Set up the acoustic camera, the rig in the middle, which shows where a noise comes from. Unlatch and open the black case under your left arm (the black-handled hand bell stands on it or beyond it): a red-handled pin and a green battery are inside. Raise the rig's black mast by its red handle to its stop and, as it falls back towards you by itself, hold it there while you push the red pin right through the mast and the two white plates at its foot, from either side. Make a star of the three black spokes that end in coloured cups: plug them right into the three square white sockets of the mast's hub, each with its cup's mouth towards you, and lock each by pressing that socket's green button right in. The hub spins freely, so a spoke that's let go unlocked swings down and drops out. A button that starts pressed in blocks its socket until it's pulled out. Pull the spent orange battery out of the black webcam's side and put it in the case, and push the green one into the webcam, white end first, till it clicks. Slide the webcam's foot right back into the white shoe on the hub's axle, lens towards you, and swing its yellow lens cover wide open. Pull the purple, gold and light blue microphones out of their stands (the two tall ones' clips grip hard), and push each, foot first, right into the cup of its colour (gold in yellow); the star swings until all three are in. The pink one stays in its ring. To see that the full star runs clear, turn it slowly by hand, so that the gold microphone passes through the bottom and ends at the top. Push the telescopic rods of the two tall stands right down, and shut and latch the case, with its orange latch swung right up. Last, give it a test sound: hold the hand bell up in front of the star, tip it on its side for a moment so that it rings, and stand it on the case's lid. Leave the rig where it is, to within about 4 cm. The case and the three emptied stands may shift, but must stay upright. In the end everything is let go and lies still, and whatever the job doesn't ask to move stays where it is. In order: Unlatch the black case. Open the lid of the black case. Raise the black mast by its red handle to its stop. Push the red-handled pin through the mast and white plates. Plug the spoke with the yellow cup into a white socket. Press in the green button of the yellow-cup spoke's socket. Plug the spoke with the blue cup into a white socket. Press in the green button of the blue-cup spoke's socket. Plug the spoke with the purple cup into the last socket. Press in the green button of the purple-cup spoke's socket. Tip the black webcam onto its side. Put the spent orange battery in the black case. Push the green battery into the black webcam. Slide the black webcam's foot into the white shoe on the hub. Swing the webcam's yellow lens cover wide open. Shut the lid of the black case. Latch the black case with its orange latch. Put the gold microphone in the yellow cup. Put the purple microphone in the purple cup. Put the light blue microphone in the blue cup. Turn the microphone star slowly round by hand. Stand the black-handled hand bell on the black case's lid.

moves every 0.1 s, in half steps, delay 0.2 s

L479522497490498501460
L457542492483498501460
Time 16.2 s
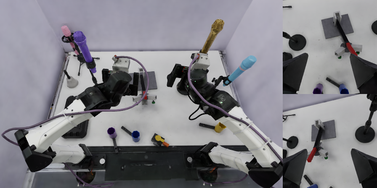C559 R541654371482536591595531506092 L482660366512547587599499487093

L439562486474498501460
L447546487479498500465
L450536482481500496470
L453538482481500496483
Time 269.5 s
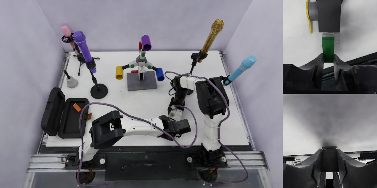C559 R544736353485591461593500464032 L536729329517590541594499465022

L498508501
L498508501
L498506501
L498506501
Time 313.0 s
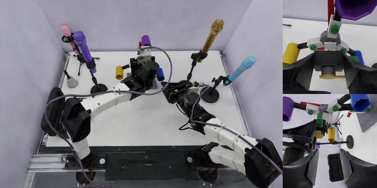C559 R528677375460514591514599491046 L501670401490525596599497511060

L504516502
L503510500
hold
hold
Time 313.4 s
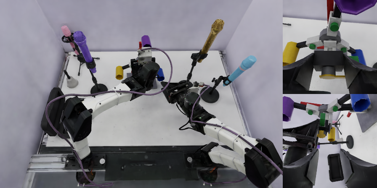C559 R528677375460514591514599491046 L502672401490526596599498511060

hold
L501502507
L500506516
L499506524
L499508533
L499506527
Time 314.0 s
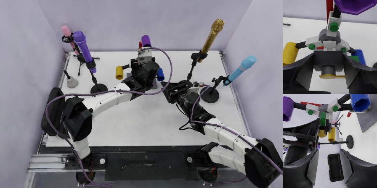C559 R528677375460514591514599491046 L502672402491525596599497510060

L499506527
L499506524
L501506526
L501506520
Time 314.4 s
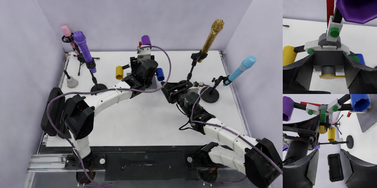C559 R528677375460514591514599491046 L501673406491525596599496511060

L501504520
L501504520
L501506523
L501504520
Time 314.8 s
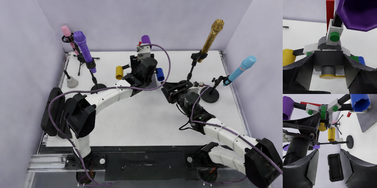C559 R528677375460514591514599491046 L501673409490525596599497511060

L502504512
L502502506
L502502506
L502502506
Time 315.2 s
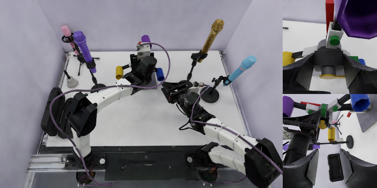C559 R528677375460514591514599491046 L501673410491525596599497511060

L502502506
L501502504
L503504503
L501504502
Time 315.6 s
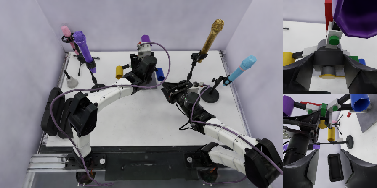C559 R528677375460514591514599491046 L501673411490525596599498511060

hold
hold
hold
hold
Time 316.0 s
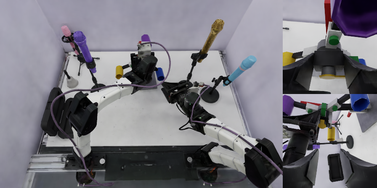C559 R528677375460514591514599491046 L501673411490526596599498511060

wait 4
R500498500500500500534 L500502500500500500521
R500498500500500500534 L500504500500500500521
R500498500500500500525 L500502500500500500520
L500496497
L502496493
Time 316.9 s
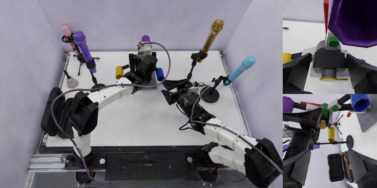C559 R528677375460514591514599491080 L500674412490526596599498511079

L502496493
L502496493
R494498505509494489500 L504488465
R488496513518488477500 L507480437
R481494518525484471500 L488460424
R477490522528482468500 L472442414
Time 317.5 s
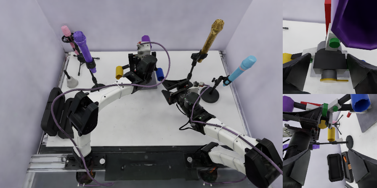C559 R527677375459514590518598493080 L501674411490526596599497511079

R482476523529484475500 L460438431
R482462523532486479500 L437426456503494500500
R482452523533486483500 L426422474503492500500
R481454524533486480500 L416422482501492502500
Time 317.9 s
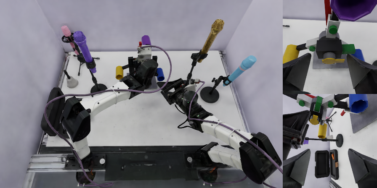C559 R525681376454515587534594502080 L500667401494527596600498507079

R485460523527490485500 L424436488501494502500
R485462523527490485500 L427430488
R485462523527488485500 L433420486
R485462526528488484500 L427410485
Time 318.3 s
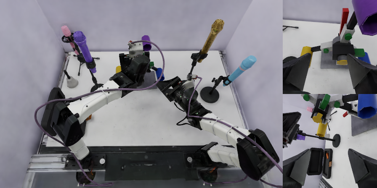C559 R523680377449512585543589513080 L490661400490527596599498511079

R488462523525490487500 L440414488
R485464523525490487500 L437406488506502498500
R485464523527488485500 L437408485506502500500
R484464527530488483500 L430406486
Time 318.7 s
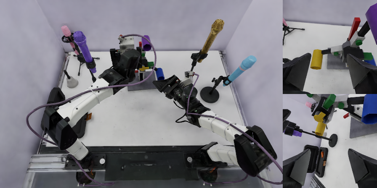C559 R521679379445510583550584522080 L482653399490528596599498511079

R488466523525490487500 L437416485
R484464524530486483500 L457432484506502500500
R481462527533484477500 L477454482506504500500
R477462532538480471500 L488468486
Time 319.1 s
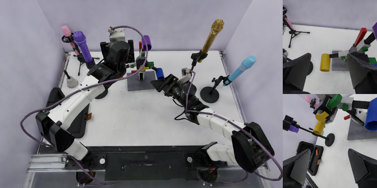C559 R519679380441509580556577532080 L474644399489527596599498512079

R476464533540480466500 L491470489
R476468533541478465500 L488468489
R476474531540478464500 L488468489
R476480531539478462500 L487468490
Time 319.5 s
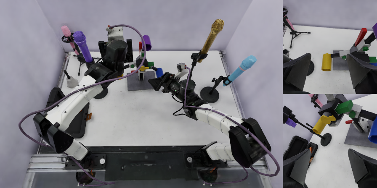C559 R516676384435506576562561548080 L474644399490528595599499510079

R478484529537478461500 L489472493
R479488528533480462500 L493482498
R484490527530482464500 L498494501
R487494524525484468500 L503502503
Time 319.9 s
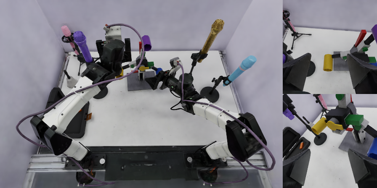C559 R512674387428506569565540564080 L472640397491525596599498510079

R488496523522486471500 L503504503
R488498523522486473500 L503504503
R488496523522486473500 L503504503
R491496521516490481500 L503504503
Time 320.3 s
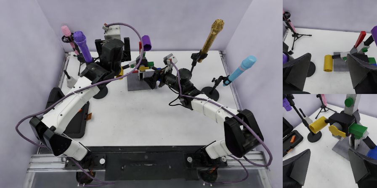C559 R510674389424509564565523573080 L472640397491525596599498510079

R496496517510494487500 L503504503
R499496511505496493500 L503504503
R499496511 L503504503
R499492511 L503504503
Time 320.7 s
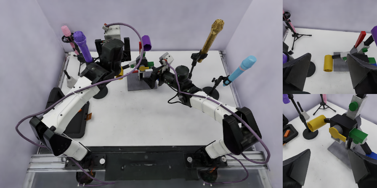C559 R509675389422512562563513577080 L472640397491525596599498510079

R500490513 L503504503
R499490511 L503504503
R501496507 L503504503
L503504503
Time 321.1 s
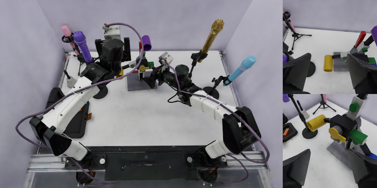C559 R509674391422511561562512577080 L472640397491525596599498510079

L503504503
L503504503
hold
hold
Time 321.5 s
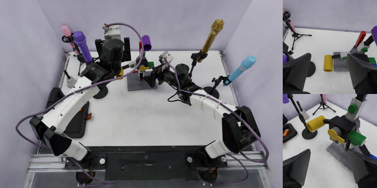C559 R508674391422511561562512578080 L472640397491525596599499510079

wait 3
R488502510
R474504519501502502500
R464506525
R460504524
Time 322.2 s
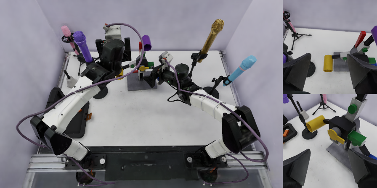C559 R508675392422512561562512577080 L472640398491525596599499510079

R462492514505502503500
R463480505508502506500
R474476501508502506500
R483476501508504506500
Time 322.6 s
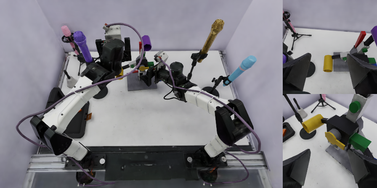C559 R503678395422515561562513577080 L472640398491525596599499510079

R489478499507504505500
R489478496505502506500
R485476479505502506500
R485474463505502506500
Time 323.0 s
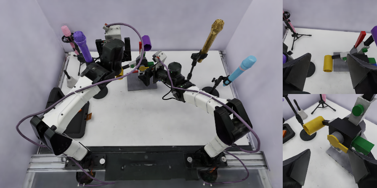C559 R502678395422514561563512577080 L472640398491525596599499510079

R480472451505502506500
R482472442505502506500
R477476438504500505500
R469482442
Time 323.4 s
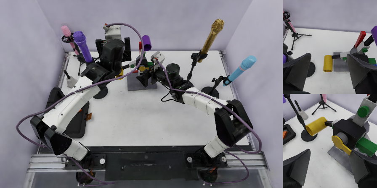C559 R500676392423513562564511576080 L472640398491525596599499510079

R464490454
R462498464
R459500477
R453500485
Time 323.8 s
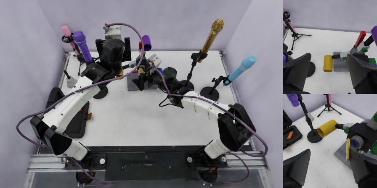C559 R494673385422511562562510577080 L472640398491525596599499510079

R458500496
R466500500
R480498498
R489496496
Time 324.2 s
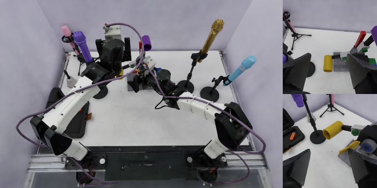C559 R489674384422512561562510578080 L472640398491525596599499510079

R507492484
R522490476
R525492474
R533492467
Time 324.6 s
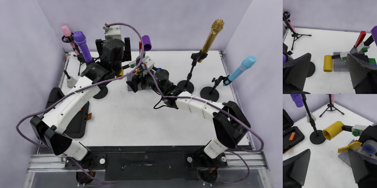C559 R488674384422512562563510577080 L472640398491525596599499510079

R533492467
R531500469
R529504473
R528506477
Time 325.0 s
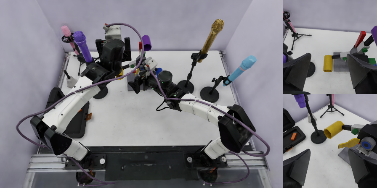C559 R492672381422510562562510577080 L472640398491525596599499510079

R526508478
R526508478
R528508477
R522508479
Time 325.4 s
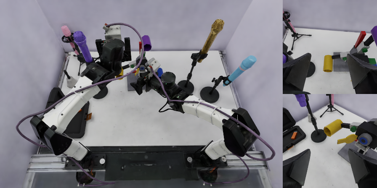C559 R494671380422510562563510577080 L472640398491525596599499510079

R516508481
R511510485
R510512487
R510512487
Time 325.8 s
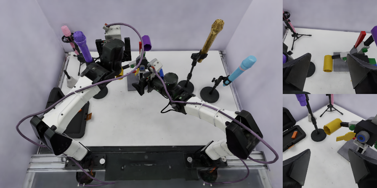C559 R496671379422510562563510577080 L472640398491525596599499510079

R508508488
R505500493
R502498496
hold
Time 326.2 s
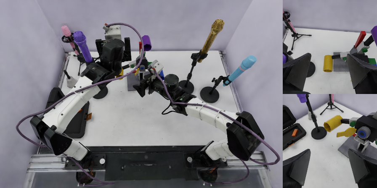C559 R497672377422511562563511577080 L472640398491525596599499510079

hold
hold
hold
hold
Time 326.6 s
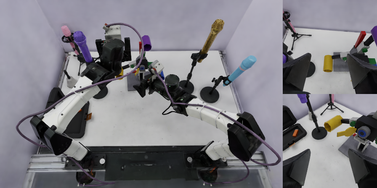C559 R497672377422511562563511577080 L472640398491525596599499510079

L476510481490500503480
L453520463481500508480
L434532446473500512485
L442522450478500508500
L438524442477502509500
